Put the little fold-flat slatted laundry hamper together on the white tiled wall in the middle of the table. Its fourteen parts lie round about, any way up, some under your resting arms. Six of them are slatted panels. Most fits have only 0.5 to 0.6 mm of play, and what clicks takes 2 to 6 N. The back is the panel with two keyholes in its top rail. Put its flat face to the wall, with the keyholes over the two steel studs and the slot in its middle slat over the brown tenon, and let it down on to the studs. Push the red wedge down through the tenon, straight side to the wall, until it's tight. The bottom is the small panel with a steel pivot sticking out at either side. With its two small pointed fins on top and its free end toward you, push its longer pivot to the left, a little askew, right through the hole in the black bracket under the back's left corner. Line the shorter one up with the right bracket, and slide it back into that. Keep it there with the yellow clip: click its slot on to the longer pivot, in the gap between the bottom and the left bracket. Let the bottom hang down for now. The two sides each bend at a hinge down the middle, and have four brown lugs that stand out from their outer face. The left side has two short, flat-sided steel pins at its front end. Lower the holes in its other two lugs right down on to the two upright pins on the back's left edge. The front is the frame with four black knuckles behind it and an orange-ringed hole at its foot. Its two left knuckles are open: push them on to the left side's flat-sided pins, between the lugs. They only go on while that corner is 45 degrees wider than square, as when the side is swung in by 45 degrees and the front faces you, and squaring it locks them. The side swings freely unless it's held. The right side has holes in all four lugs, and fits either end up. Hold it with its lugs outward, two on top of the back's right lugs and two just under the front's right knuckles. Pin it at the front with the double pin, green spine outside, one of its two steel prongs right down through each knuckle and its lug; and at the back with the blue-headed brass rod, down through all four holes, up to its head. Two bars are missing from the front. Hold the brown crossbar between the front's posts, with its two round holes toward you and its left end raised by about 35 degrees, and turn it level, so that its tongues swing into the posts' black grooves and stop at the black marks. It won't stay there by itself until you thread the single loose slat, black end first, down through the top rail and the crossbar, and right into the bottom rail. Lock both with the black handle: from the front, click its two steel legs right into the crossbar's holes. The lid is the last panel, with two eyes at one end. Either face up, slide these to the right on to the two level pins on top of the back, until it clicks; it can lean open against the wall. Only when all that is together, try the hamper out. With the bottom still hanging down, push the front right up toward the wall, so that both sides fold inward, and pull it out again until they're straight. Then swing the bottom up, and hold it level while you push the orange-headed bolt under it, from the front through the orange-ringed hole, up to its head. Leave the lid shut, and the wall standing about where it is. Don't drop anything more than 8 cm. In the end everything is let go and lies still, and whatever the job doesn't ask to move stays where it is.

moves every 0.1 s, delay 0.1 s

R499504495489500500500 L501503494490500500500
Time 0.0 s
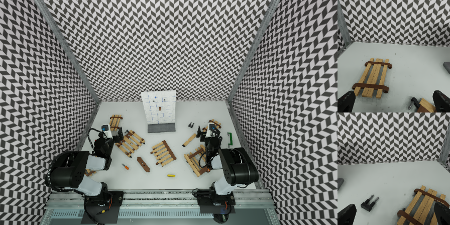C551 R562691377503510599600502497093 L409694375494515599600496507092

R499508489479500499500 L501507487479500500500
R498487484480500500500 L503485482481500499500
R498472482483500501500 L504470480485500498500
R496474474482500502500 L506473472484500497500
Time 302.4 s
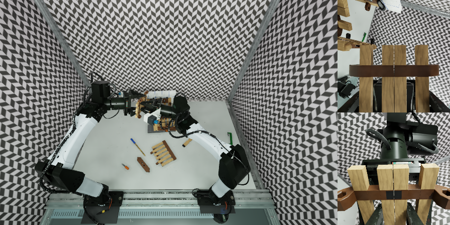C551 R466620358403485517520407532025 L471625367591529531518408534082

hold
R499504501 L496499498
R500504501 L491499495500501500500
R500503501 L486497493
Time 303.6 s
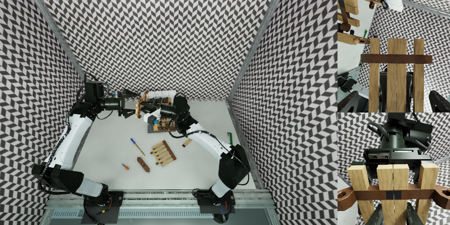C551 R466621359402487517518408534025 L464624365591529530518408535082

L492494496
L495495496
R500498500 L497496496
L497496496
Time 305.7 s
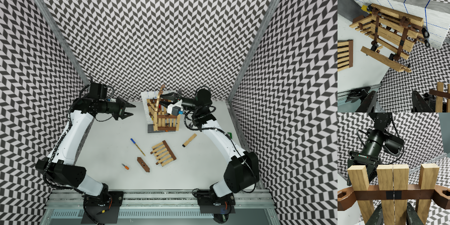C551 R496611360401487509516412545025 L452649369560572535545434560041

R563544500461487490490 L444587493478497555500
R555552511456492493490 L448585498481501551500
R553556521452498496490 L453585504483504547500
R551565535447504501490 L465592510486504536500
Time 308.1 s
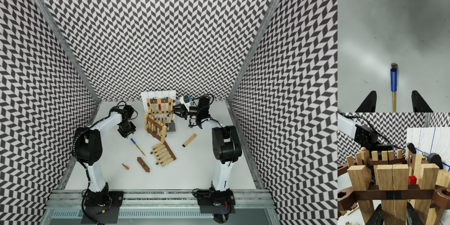C551 R503660387400499509509500600025 L432712369497600501574501568041

R499502500
hold
hold
hold
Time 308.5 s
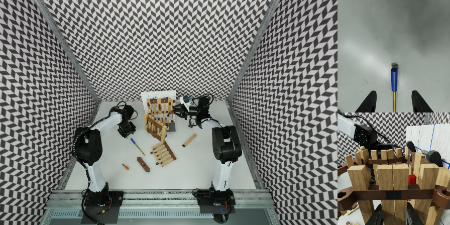C551 R503661387400499509509500600025 L432712369497600501574502568041

hold
hold
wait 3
L502509500
L503517499
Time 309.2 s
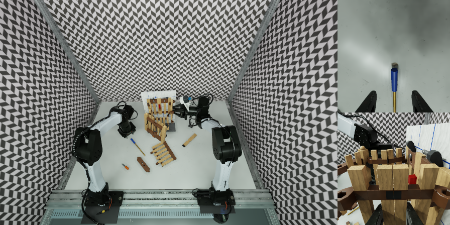C551 R503661387400499509509500600025 L432712369497600501573502568041

L503522499
L504520503
L504518507
L504516508
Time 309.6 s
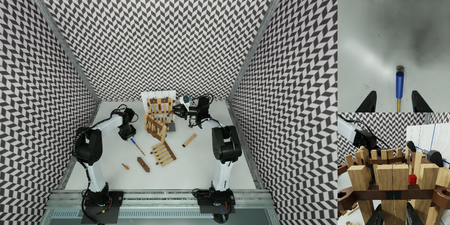C551 R503661387400499509509500600025 L432717367497600500573502568041

L504516506
L503516505
L503516504
L502516504
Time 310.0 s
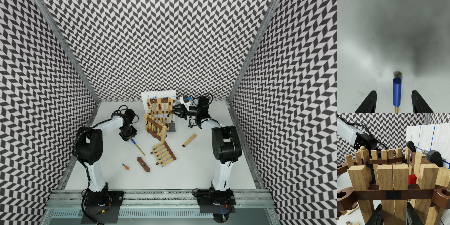C551 R503661387400499509509500600025 L433720368497600501573501568041

L502516503
L502513503
L502510504
L502508504
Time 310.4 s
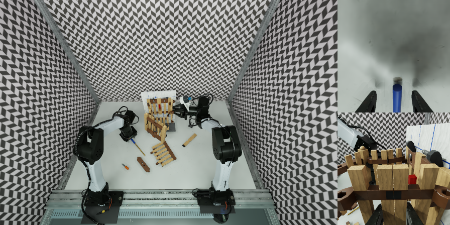C551 R503661387400499509509500600025 L433722368497600501573501568041

L502507503
L502507502
L502507502
L501506502
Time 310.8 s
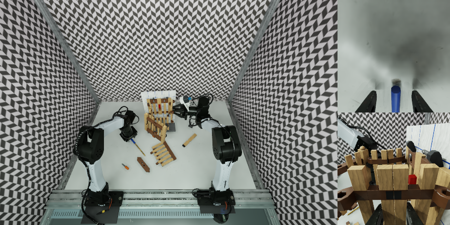C551 R503661387400499509509500600025 L433723368497600501573501568041

L501503501
hold
hold
hold
L501500501499500499460
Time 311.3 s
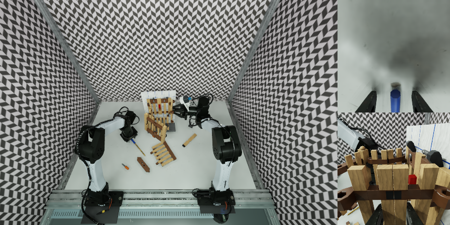C551 R503661387400499509509500600025 L433724368497600501573502568041

L501500500499500499460
L501500501500500499482
L500500502500500500490
L500500502500500500490
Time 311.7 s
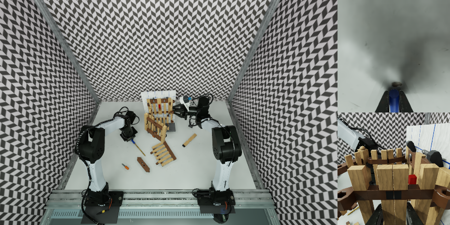C551 R503661387400499509509500600025 L433724368497600500573502568011

L500500502500500500490
hold
hold
hold
hold
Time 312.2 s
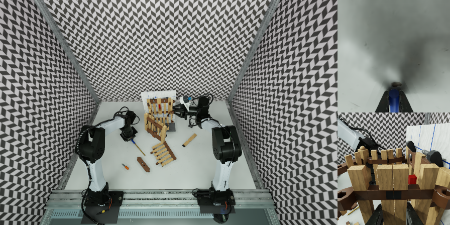C551 R503661387400499509509500600025 L433724368497600500573502568011

L498488495498500500490
L497477488495500501490
L499460490497501500490
L500447491499502499490
L505426498509505496490
L510408504518507493490
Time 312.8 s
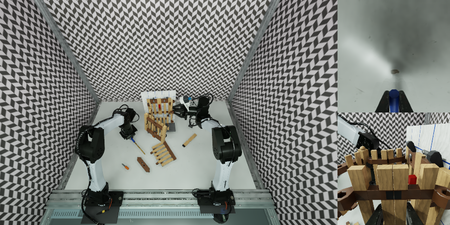C551 R503661387400499509509500600025 L434715368498600499574502568011

L516396503526511490490
L521393501529515488490
L524398496531518488490
L526401495532520488490
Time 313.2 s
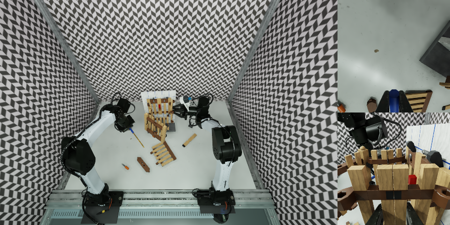C551 R503661387400499509509500600025 L439685371510596526579476556011

L528402496535521489490
L531398499539522488490
L531398500541521489490
L529399499541520490490
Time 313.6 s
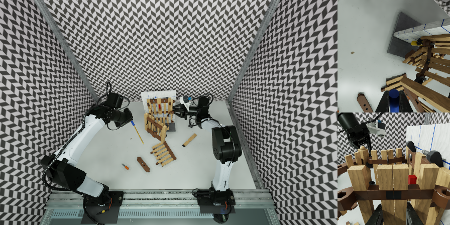C551 R503661387400499509509500600025 L447659370527582551584454529010

L528401500541520492490
L528400500542519493490
L531395500545519494490
L533388499548520495490
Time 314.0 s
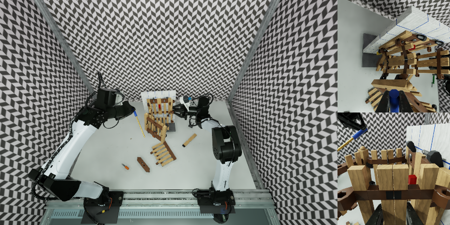C551 R503661387400499509509500600025 L456637372542560568583445497010

L536383502551519497490
L537381505553518499490
L544394515552515502490
L550411524550513505490
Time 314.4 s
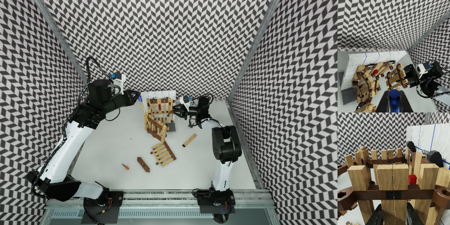C551 R503661387400499509509500600025 L469608375557527578578454458010

L556439534544509508490
L556456539541505509490
L548473534533503508490
L539482528527501506490
